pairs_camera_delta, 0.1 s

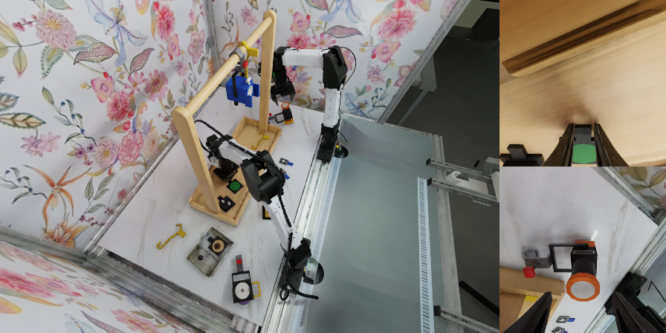R 179 -339 1113, 26 50 83, 96 -23 -17, 69. L -100 57 999, 0 56 83, 70 -59 40, 25. Camera 883, -1 -56 -83

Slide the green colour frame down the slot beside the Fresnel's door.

R: position x=+0 y=+0 z=+0 rotation rx=+0.0 ry=+0.0 rz=-0.1 grip=+1 | L: position x=+1 y=+0 z=-3 rotation rx=-0.3 ry=+0.3 rz=-0.2 grip=-14
